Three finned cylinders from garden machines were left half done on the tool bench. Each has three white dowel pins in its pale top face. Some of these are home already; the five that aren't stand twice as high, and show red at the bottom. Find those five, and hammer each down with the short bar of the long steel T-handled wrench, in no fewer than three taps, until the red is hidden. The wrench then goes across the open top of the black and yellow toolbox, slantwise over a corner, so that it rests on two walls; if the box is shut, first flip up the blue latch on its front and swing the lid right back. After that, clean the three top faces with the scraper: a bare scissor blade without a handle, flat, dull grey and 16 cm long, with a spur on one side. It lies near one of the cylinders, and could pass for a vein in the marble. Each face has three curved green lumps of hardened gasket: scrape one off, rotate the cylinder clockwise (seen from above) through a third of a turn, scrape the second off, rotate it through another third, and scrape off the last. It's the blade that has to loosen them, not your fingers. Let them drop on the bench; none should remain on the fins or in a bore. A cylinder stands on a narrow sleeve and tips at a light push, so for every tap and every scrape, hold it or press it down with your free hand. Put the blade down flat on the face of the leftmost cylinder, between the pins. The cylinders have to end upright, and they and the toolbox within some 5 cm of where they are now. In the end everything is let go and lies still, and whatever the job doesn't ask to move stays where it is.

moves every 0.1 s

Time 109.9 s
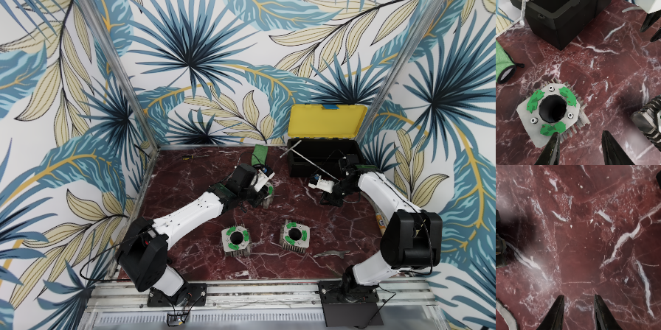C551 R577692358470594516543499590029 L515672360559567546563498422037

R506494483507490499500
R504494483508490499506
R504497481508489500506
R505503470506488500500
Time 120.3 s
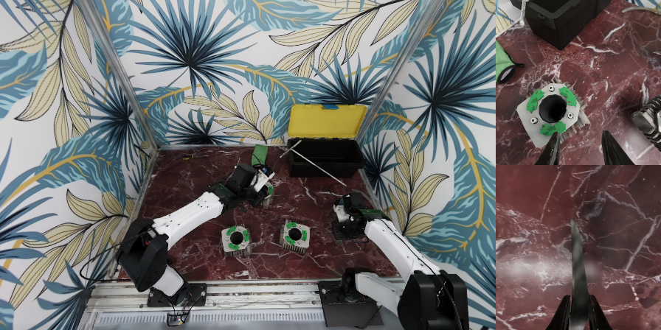C551 R592706329509598520600491501018 L515672360559567546563498422037

R510498516514530498500
R511498517514530499500
R511498517515530499500
R511497518516530500500
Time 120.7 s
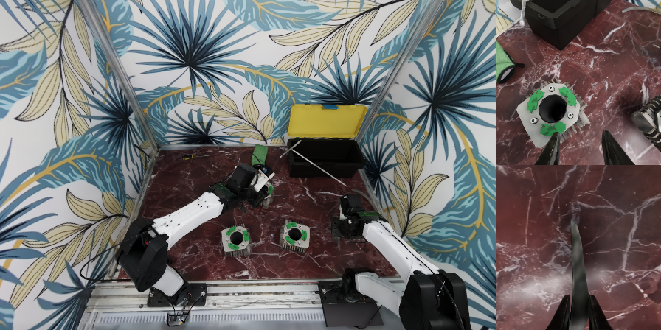C551 R593707332515596525596492474018 L515672360559567546563498422037

R511497518517530500500
R512497518517530500500
R511498519518529501500
R511499519518529501500
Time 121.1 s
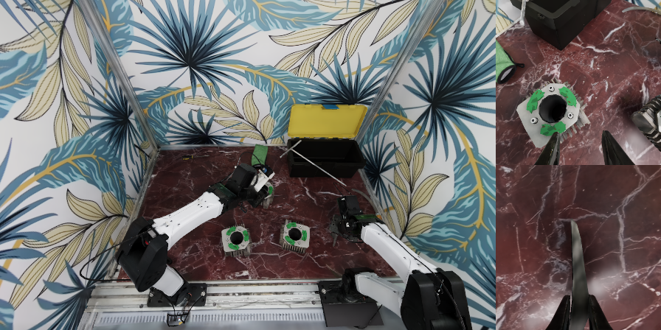C551 R594709335521593531586498449018 L515672360559567546563498422037

R511506517512525500500
R510511515506520499500
R509515512499514498500
R507515510496509497500
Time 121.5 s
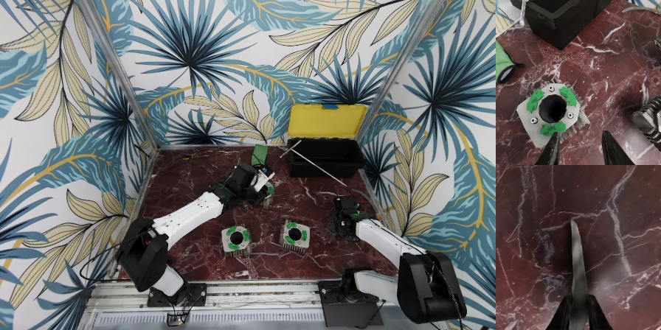C551 R595714336524593527576499435018 L515672360559567546563498422037

R506506511499505497500
R506496514504503497500
R505491514506502497520
R505491512506502497520
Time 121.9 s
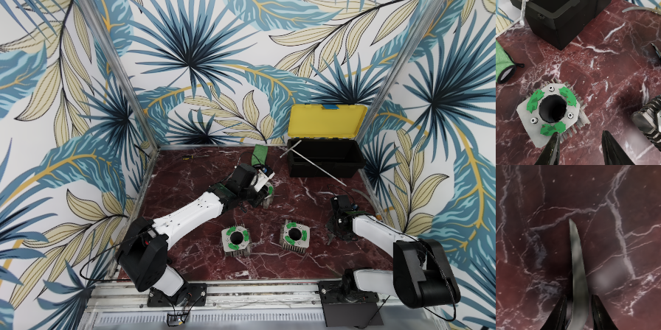C551 R596717336526594522574495433030 L515672360559567546563498422037

R505491512505502497512
R505491511505502497500
R505492510504501497500
R504495506503501498500
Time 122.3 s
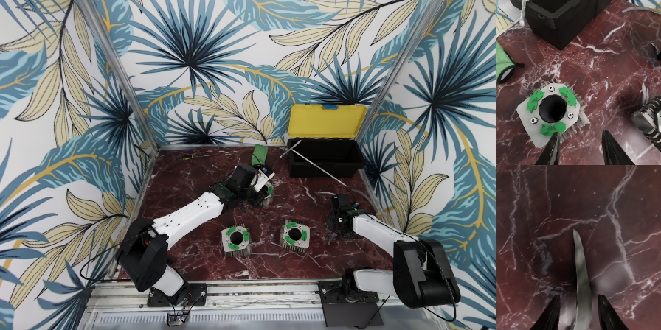C551 R597716338528593524573496432036 L515672360559567546563498422037

R502491503505500499500
R501486502508500500500
R507476497510498501500 L504489501
R513471489509495501500 L508479502
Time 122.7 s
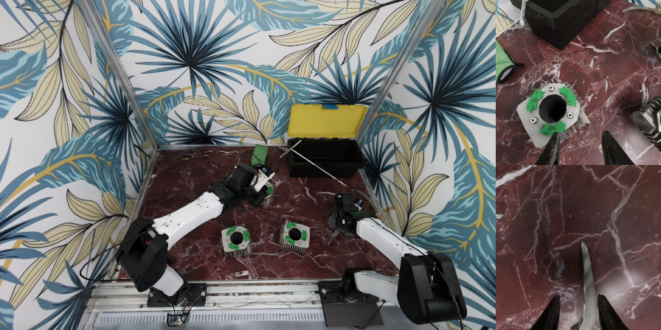C551 R598708341528589536573505432036 L515671360559567546563498422037

R522477476501490501500 L517468505
R524486468492485501500 L525463506500499500500
R523494464486480502500 L529467505
R509500473487480503500 L518483502497497503500
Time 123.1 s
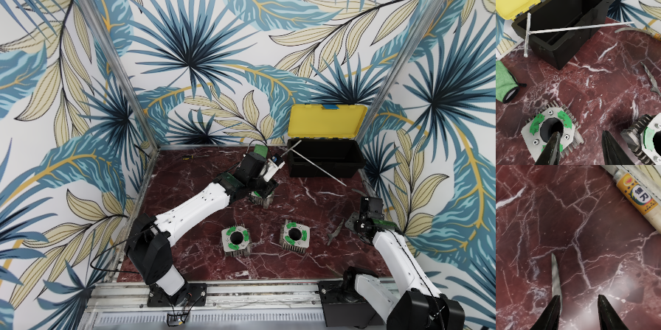C551 R610701334529589537575503433036 L524658363561564547562498421037

R507493479492478503500 L519491502497496504500
R508488481496476502500 L524493502496496504500
R517483478498476501500 L534488504497496503500
R508487485499478501500 L526490503498496502500
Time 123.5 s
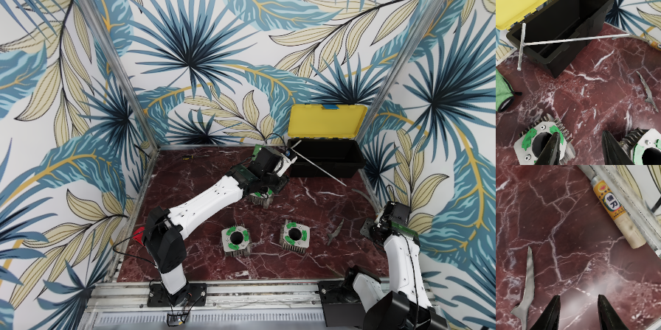C551 R619696326527590535581499441036 L534654364560565547563498422037

R505488488501476500500 L525495501498495502500
R505488488503475499500 L528500499498495503500
R514482484505477497500 L538500500499495502500
R507484492506479497500 L529502499499496502500
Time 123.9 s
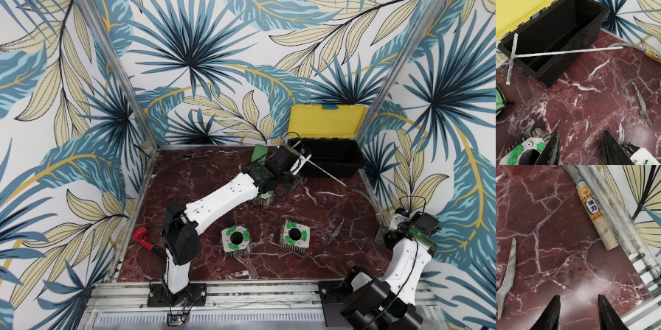C551 R626692319526589538587496451036 L545653364559566547564498424037

R496490502505480499500 L527507497499495502500
R487497508504483502500 L527509497499495502500
R488499508503488503500 L536509496500495501500
R490499507503492503500 L529509495500496501500
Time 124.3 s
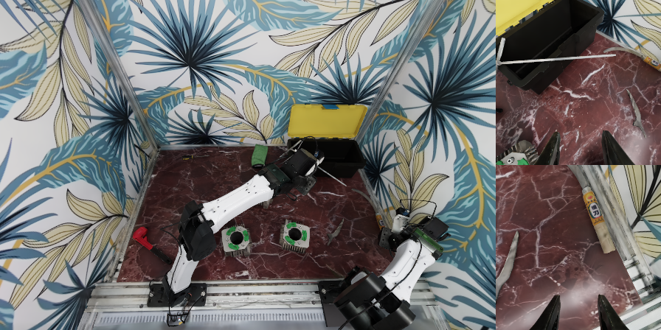C551 R626691319523588542592495461036 L556655363558566548566498425037

R492498506503494503500 L527514494500495501500
R492498506504495503500 L526516494500494501500
R493498505503496503500 L533517493501494500500
R495499504502497502500 L526515493501496500500
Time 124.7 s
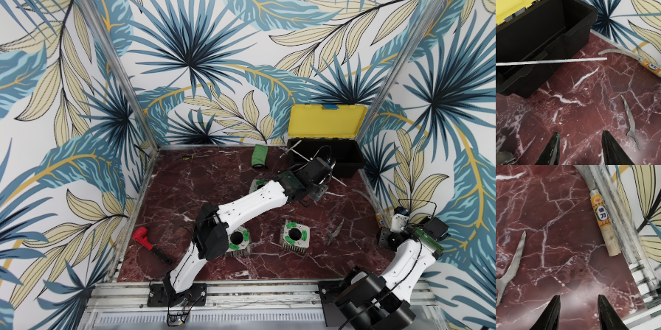C551 R625690320520587545593497465036 L566660360556566550568498426037

R497500502 L524519491501496500500
L524518492501495499500
L531520492502495497500
L527515493502496497500
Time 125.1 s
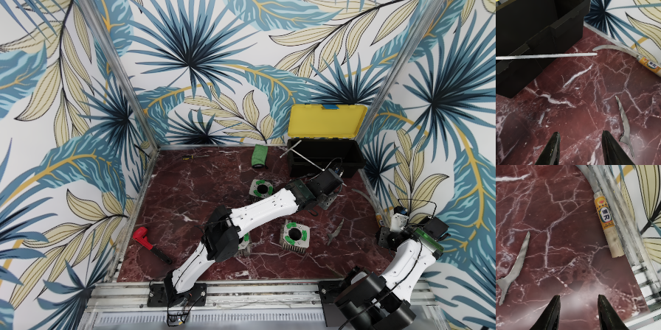C551 R624690320518587546594498466036 L573668356555567550569498427037

L525518491502496497500
L525518491503495496500
L529520491504495495500
L524516492503496496500
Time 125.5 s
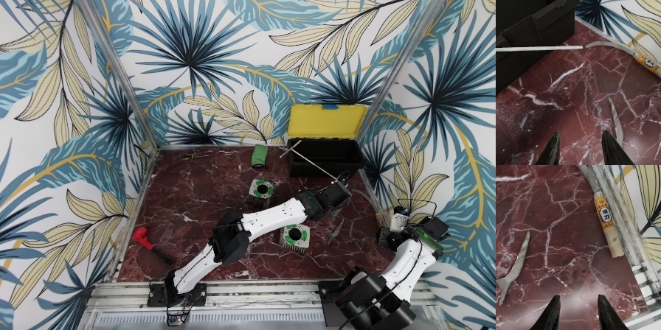C551 R624690320518587546594498466036 L579675352554566551570498429037

L523520491503496496500
L522520491503496496500
L525523490503495495500
L520521491502496496500
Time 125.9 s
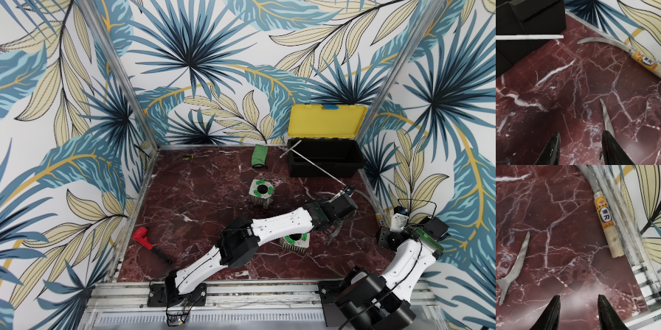C551 R624690320518587546594498466036 L587685347554565553571498429037

L519525490502496496500
L518525490503496496500
L518529490503496496500
L514530491502496498500
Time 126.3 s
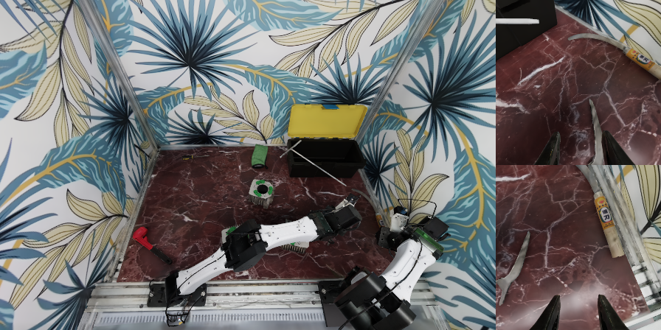C551 R624690320518587546594498466036 L592692343556563554572496430037

L510532492502497499500
L507528495502497499500
L506524497502497498500
L506523497502497498500
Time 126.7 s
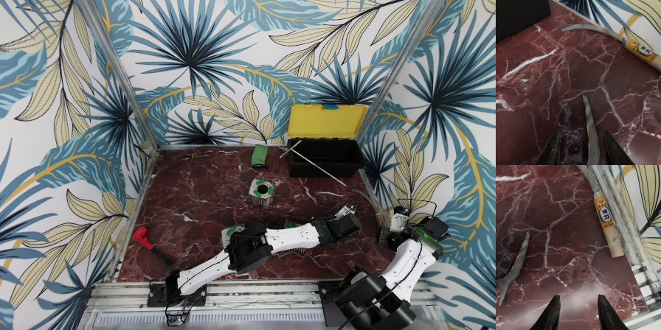C551 R624690320518587545594498466036 L594699341556562555572496431037

L504522497501497499500
L503520496
L503519496
L502518497
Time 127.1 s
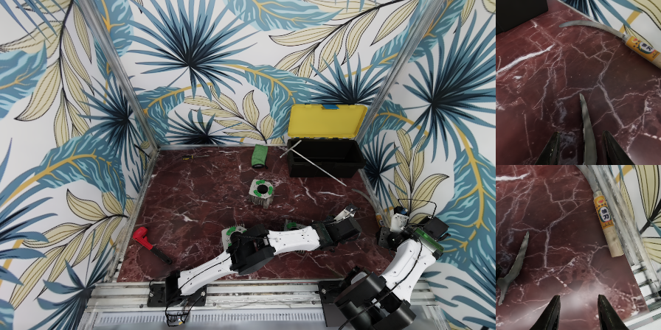C551 R624690320519587545594498466036 L595702340556561555573495431037

L502519497
L502519497
L501516497
L501513497
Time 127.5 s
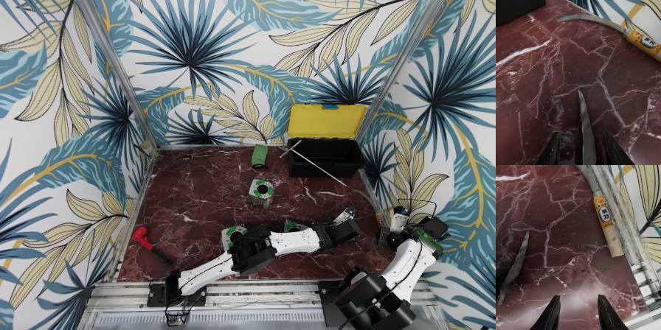C551 R624690320519587545594498466036 L596705340556561555573495432037

L500509498
L500509499
L500509499
L499509499
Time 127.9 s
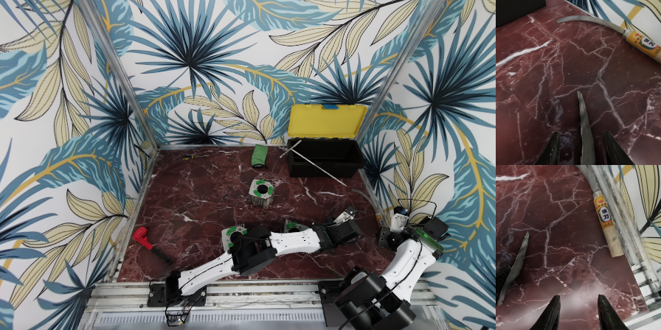C551 R624690320519587545594498466036 L596705340556561556573495432037

L499510499
L499507499
L499504500
hold
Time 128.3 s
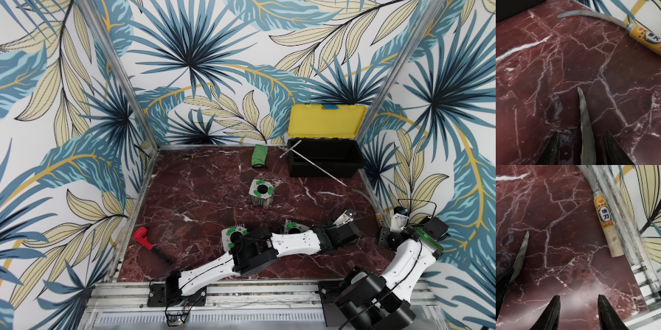C551 R624690320519587545594498466036 L596707339555561557574496433037

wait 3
L502509496500501501500
L503516493500501502500
L504517493
L503517493500502502500
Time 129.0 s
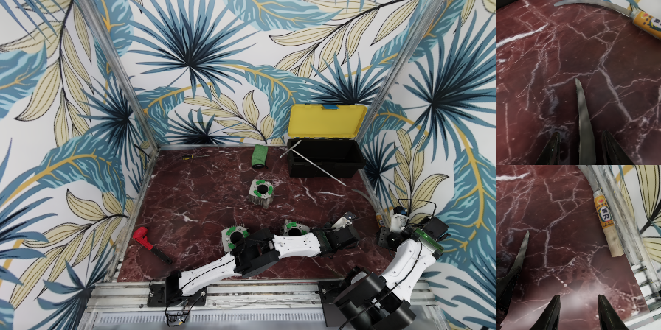C551 R624690320519587545594498466036 L596713338554563556573498432037

L504510497500501501500
L504504499
L505502500
L505501500500501500500
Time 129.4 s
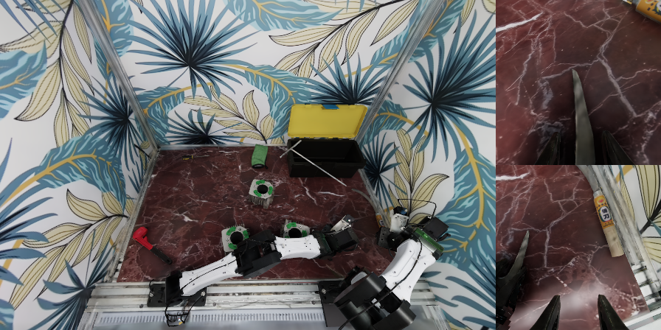C551 R624690320519587545594498466036 L596716337553563556573499432037

L504504500
L503507500
L500511499
L500511499499501503500
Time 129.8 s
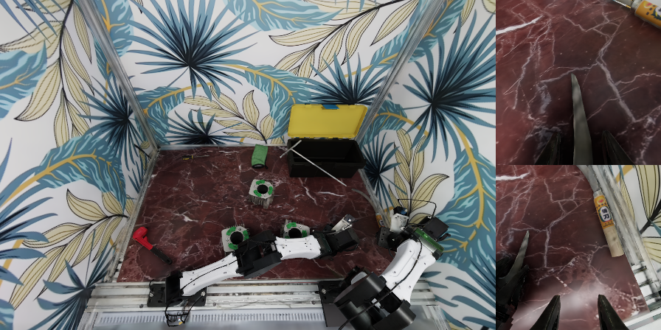C551 R624690320519587545594498466036 L597716338554562557574498432037

L499511498499501503500
L499511498498501504500
L498511497498501504463
L497511497498502504463
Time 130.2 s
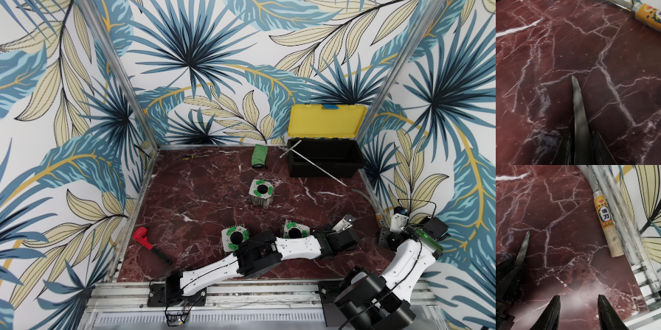C551 R624690320519587545594498466036 L598716338554561558574498433017

L496511497498502504484
L497511496498502504484
L497511496498502504484
L496511497498502504490
L496511497498501504490
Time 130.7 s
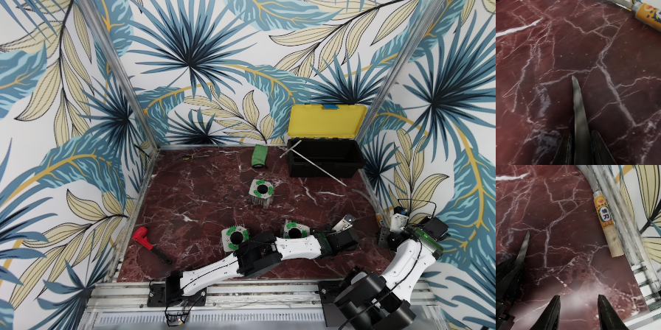C551 R624690320519587545594498466036 L598716338554561558574498433017

L496511497498501504490
L496510497498501503490
L497510497498501503490
L497510497498501503490
L497510497498501503490
L497509498499501503490
L497509498499501502490
L497493498499501500490
L497478498500501498490
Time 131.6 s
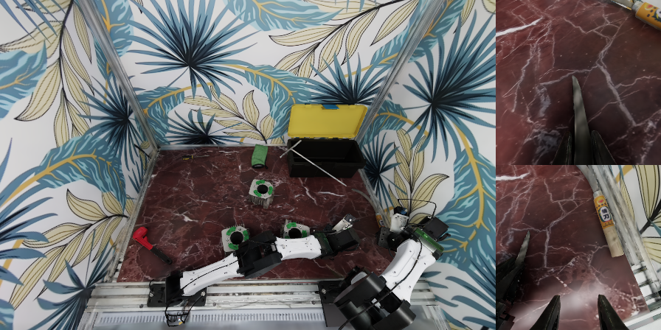C551 R624690320519587545594498466036 L598716338554562557574498433017

L497478498
L495464498500501498490
L494449500501501496490
L493438501501501495490
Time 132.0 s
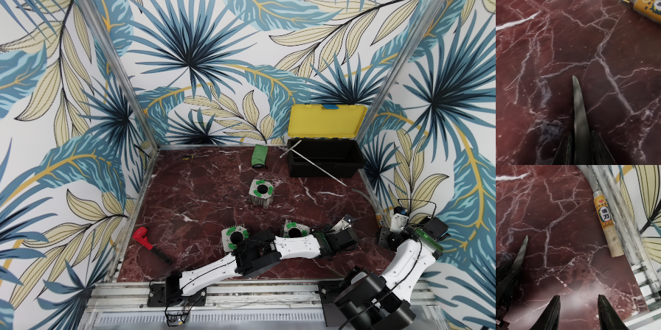C551 R624690320519587545594498466036 L595716336553565554572498431017

L490426504503501493490
L497427508504500490490
L503429511506499488490
L511431513507498485490
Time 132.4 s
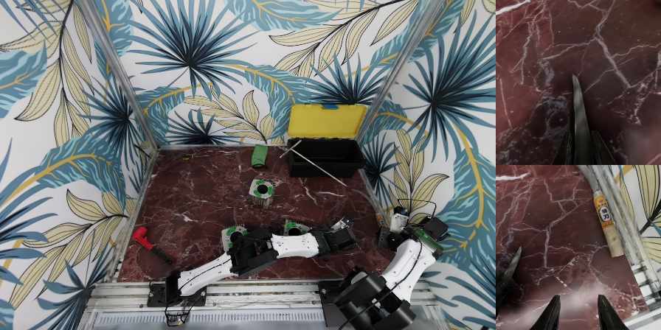C551 R624690320519587545594498466036 L591715333551571549569500428017

L513431514508497484490
L513431514508497484490
L513431514508496484490
L507419514508497483490
L506424514508497484490
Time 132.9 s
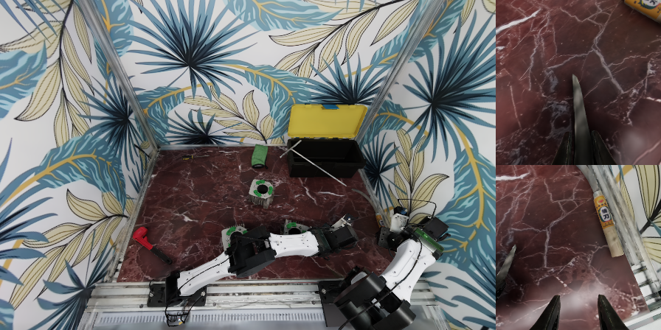C551 R624690320519587545594498466036 L591707333553569550569499427017

L500424513507498485490
L501441512506498487490
R492497502499497501500 L493447508505500490490
R483495503499493501500 L489445506504501490490
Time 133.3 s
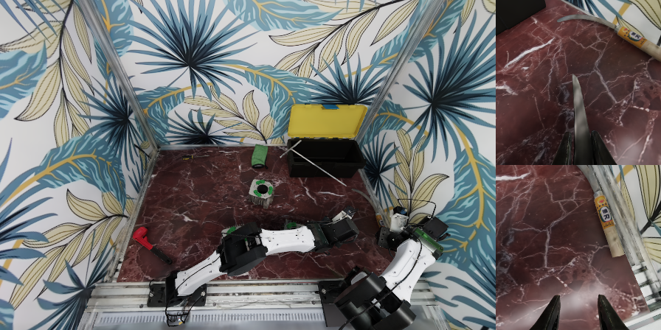C551 R623690321518587545594498467036 L587696335556565551569498427017

R476493503498490502500 L486438505504502490490
R480493501498492501500 L493438505504501488490
R478492501497490502500 L491437504504502488490
R475491503496488501500 L486443501503502489490
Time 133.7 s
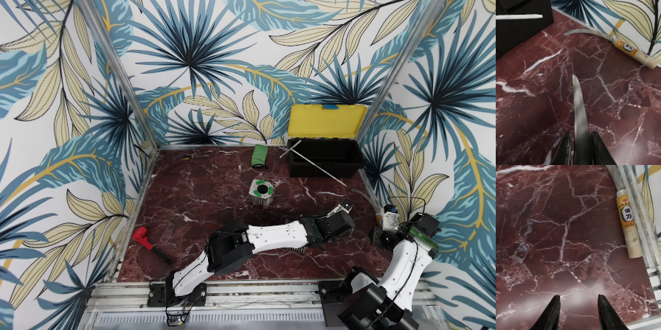C551 R616690322511588545597500477036 L581684335559563551567497426017

R470489504496486501500 L480446499503503490490
R477490502497490500500 L487450501503502490490
R477491501496491500495 L484450499504502489490
R475491501496490500495 L479454497504503490490
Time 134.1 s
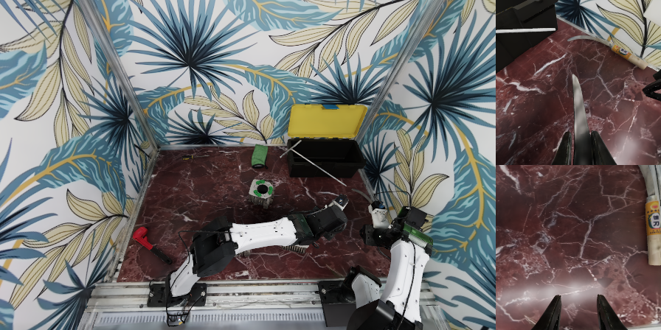C551 R607689323504590544600500492033 L573675334562561550565496424017

R471490503496487500500 L470457494504504491490
R480491501497492500500 L481457498504503489490
R480491501496492500500 L481455498504503488490
R477492501496491499500 L479457496504504488490
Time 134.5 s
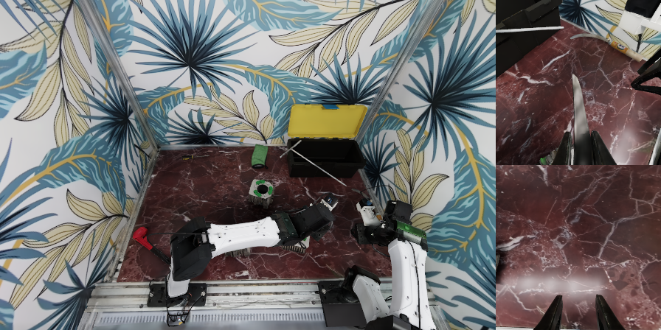C551 R599687324497591541600500506032 L563670331564561548562496422017

R471491503496488499500 L471461493504505490490
R480492502497492499500 L480462496504504490490
R482492502497493499495 L480464495504504490490
R479493503497492498495 L476471493504505491490
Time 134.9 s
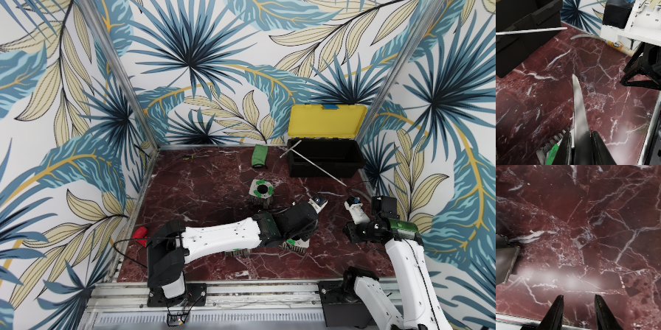C551 R590686325492592537598500519029 L552664329567559545559495419017

R472492504497489498500 L467478491503506494490
R480492503497492498500 L476475495503505493490
R482492504498493498500 L479481495503506494490
R480493505498492497500 L477494492502507497490
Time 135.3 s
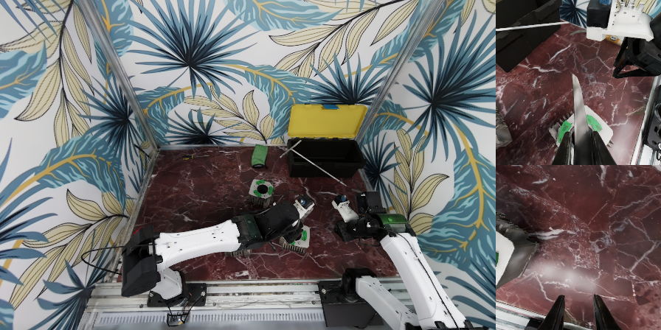C551 R582686326489594532595501532028 L541663326569559542555495416017

R472493506498488497500 L470506490501508500490
R480493506499492498500 L480500493501507499490
R481492507500493498495 L484502493501507499490
R479492508500491497495 L487509492500508500490
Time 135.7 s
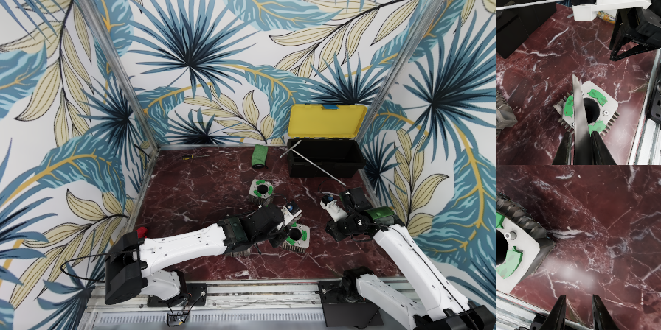C551 R574687326487596526590500544024 L532669323568564537550497413017

R471492510500487497500 L483520490499508502490
R478492510501491498500 L488513493500507500490
R479493510502491498500 L489511492500507500490
R478493509502491498500 L489510491500507499490
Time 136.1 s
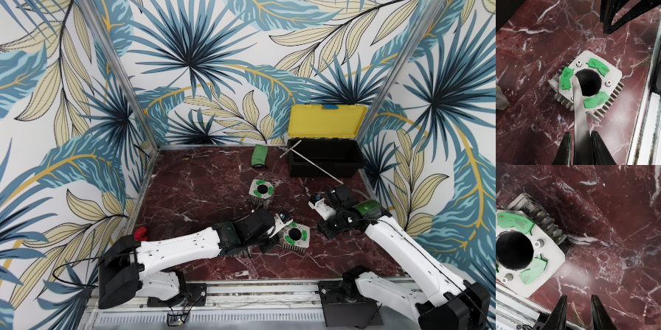C551 R566686327485596523584500555023 L524679320564571530544497410017

R474493510502489497500 L487512490499507499490
R476493510502490498500 L488510492499506499490
R486493509502494498500 L496501496501505497490
R487494508502495499495 L503493499502503495490
